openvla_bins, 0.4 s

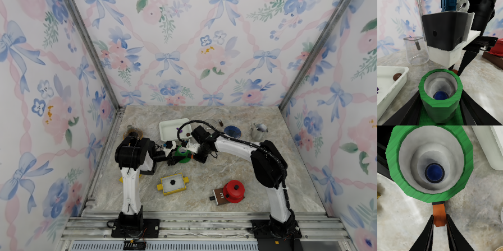R 47 175 946, -28 47 84, 38 -75 54, 23. L -37 149 951, 96 -14 24, 26 76 -60, 59. Camera 879, 1 -63 -78

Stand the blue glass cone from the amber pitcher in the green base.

126 126 127 128 125 129 99 131 130 127 128 129 129 222
